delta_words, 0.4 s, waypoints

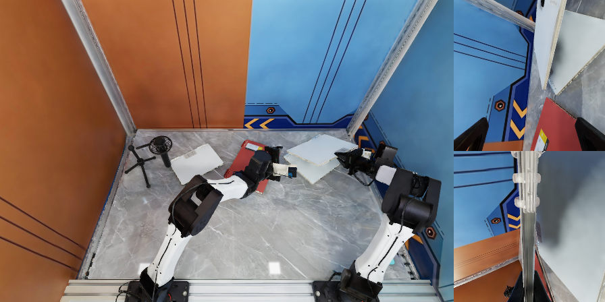R 480 789 618, -51 41 75, 11 90 -42, 9. L 216 752 572, 69 28 67, 10 88 -47, 94. Camera 890, 0 77 63, 100 0 0

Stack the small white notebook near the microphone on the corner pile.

R left 4 down 7 tipaway 2 ccw 3 tipright 3 close 5 L left 68 up 7 near 1 tipnear 3 ccw 15 tipleft 5 open 1
